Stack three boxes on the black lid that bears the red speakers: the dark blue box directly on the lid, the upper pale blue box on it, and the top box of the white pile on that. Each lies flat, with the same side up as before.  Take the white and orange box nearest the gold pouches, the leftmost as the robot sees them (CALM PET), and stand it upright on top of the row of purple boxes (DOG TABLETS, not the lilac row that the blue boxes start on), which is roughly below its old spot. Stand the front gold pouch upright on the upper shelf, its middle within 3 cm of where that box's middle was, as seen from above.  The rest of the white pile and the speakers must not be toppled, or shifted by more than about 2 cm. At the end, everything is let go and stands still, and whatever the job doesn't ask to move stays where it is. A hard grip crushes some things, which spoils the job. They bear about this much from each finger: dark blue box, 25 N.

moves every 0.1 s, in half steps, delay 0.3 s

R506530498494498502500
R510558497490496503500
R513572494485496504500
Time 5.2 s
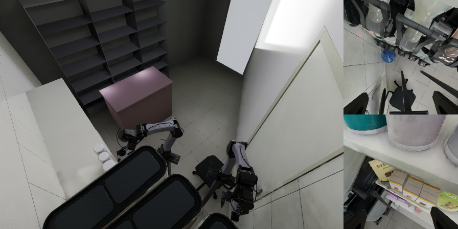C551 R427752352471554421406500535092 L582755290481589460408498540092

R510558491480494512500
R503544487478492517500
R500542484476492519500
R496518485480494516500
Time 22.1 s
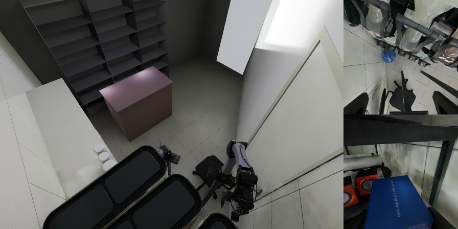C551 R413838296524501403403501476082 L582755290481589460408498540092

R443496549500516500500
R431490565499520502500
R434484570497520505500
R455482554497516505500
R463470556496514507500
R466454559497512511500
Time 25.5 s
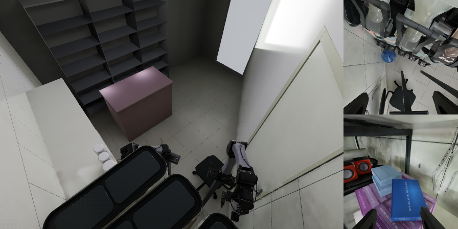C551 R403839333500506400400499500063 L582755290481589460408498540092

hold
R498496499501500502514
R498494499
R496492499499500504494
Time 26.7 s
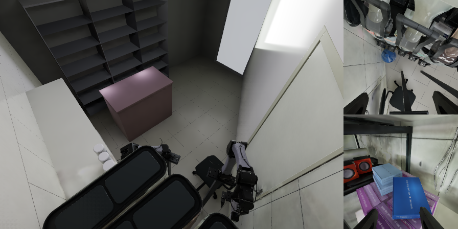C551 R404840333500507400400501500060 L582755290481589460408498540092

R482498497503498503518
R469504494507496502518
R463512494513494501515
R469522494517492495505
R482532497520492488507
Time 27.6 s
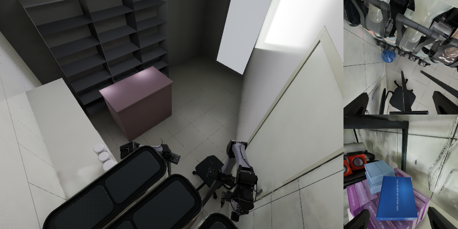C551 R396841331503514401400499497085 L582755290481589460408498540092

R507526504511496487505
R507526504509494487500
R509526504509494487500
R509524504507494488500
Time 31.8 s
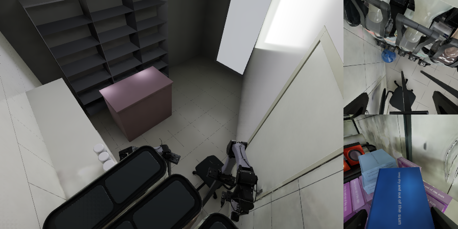C551 R398851322510524403401512493091 L582755290481589460408498540092

hold
hold
hold
hold
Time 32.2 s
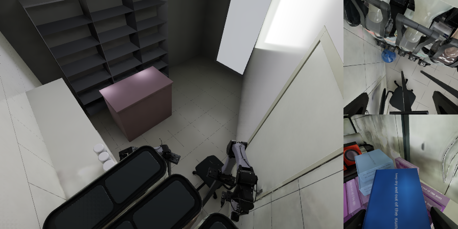C551 R397851321508524403401511494091 L582755290481589460408498540092

R502500501500498500495
R502500501500498500495
R502500501500498500493
R502500501500498500493
R502500501500498500493
R502500501500498500493
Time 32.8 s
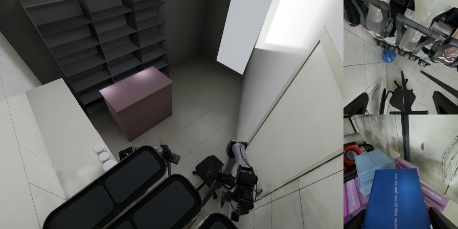C551 R397851321508524403401511495086 L582755290481589460408498540092

R502500499499500498493
R500500500499500498495
hold
hold
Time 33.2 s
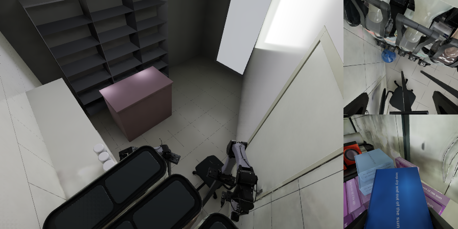C551 R398851321508525403401510494077 L582755290481589460408498540092

R500492500499500498507
R500486500
R499468502491498505500
R498450507482498511500
R497452505482498511500
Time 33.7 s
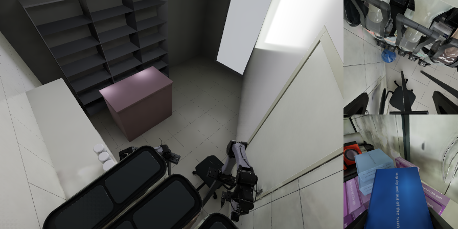C551 R398851321508525403401510494077 L582755290481589460408498540092

R499458504484498511500
R497464503490498509500
R497472503491498507500
R499476504495500504500
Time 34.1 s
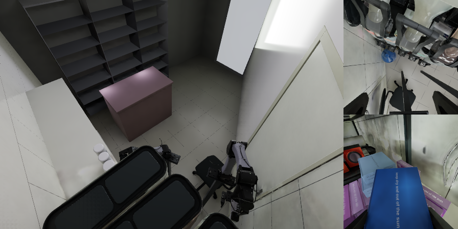C551 R398849321509521403401509493077 L582755290481589460408498540092

R499476504495500504500
R497480505
R492478502495500505500
R490480501498500507500
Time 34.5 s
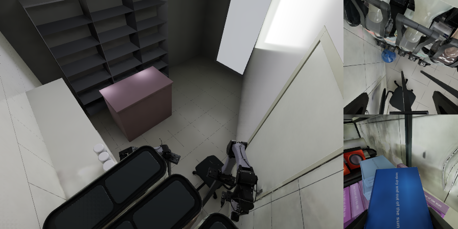C551 R398848321509519402401507492077 L582755290481589460408498540092

R492482500
R495486497
R496488499
R500496500
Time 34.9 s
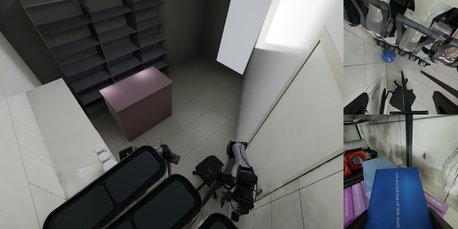C551 R398847321509517402401507492077 L582755290481589460408498540092

hold
R502506501
R502506501
R502504499
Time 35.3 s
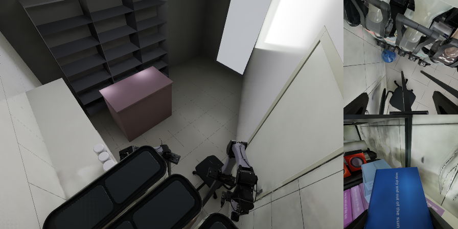C551 R397844321509517402400504492077 L582755290481589460408498540092

hold
hold
hold
hold
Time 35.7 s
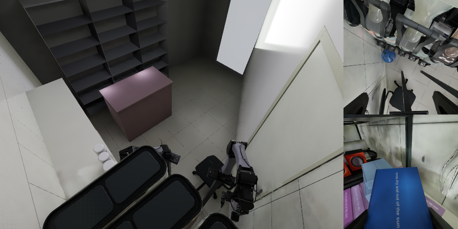C551 R398845321509517402400505492077 L582755290481589460408498540092

R513488523495498505500
R525474547491496513500
R531462560488494518500
R538466562489494520500
R550478555490494517500
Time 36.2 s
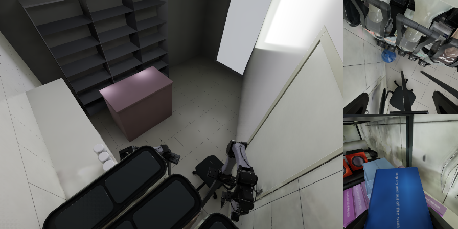C551 R399845323509517402401506492077 L582755290481589460408498540092

R568494552494492510500
R555504535497494505500
R557506532499496504500
R563508534501500504500
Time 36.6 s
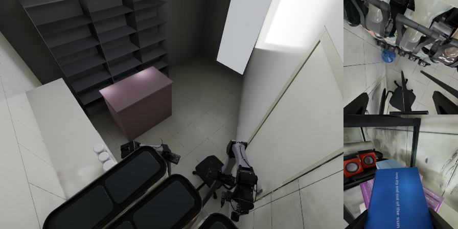C551 R406841333508515401400500492077 L582755290481589460408498540092

R576510543505502503500
R552508531
R551512527505502503500
R557518526508502500500
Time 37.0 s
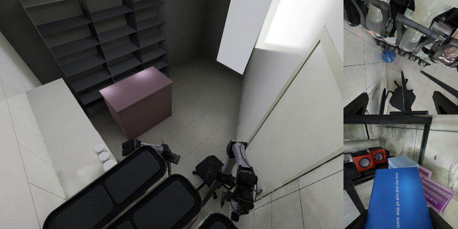C551 R414842338509515402400498491077 L582755290481589460408498540092

R577526533513504494500
R559526527512504497500
R559524525514502498500
R565524524515500500500
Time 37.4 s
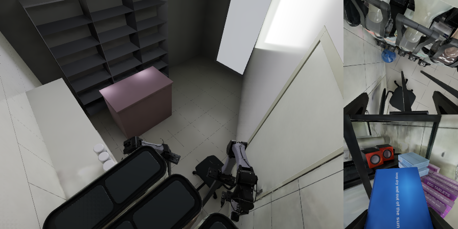C551 R426843344508518402400499492077 L582755290481589460408498540092

R573522525514500498500
R583524521514496498500
R587524515516492498500
R575520510514492498500
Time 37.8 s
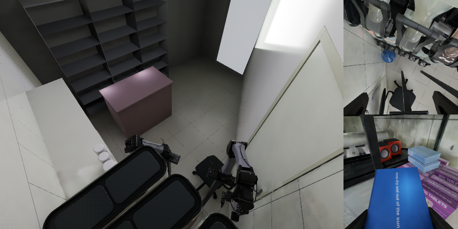C551 R436845348507523403400499493077 L582755290481589460408498540092

R578520505515486500500
R587522501516482500500
R572518497514484498500
R567516486514480498500
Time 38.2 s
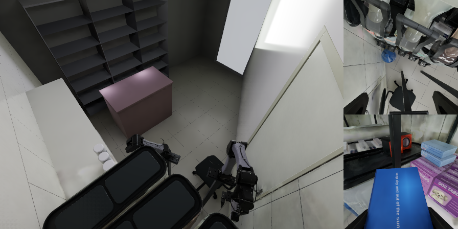C551 R447846351509528405400499491077 L582755290481589460408498540092

R555516472515476500500
R538514448512468507500
R522512430510468508500
R513510420510472506500
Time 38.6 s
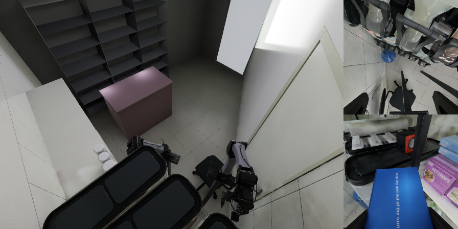C551 R458848349518534408402499481077 L582755290481589460408498540092

R510506414511476501500
R511504433512484497500
R515502436512488497500
R523502433512488497500
